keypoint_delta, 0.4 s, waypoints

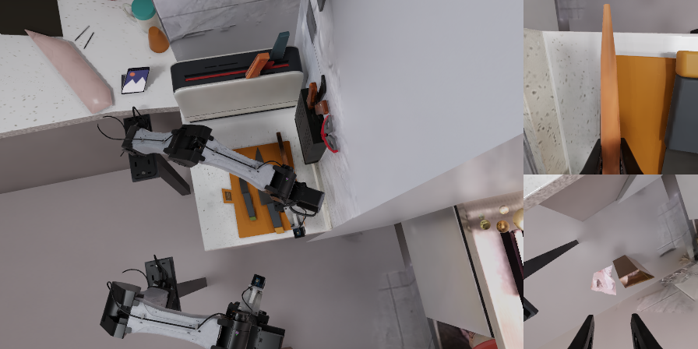R -29 1209 -127, 12 99 11, 94 -8 -33, 36. L 99 1330 181, 21 98 -5, -96 20 -20, 16. Camera 1382, 0 98 20, 100 0 0

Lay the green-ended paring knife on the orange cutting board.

R500500500496500502504500499 L495523500503499507476506500
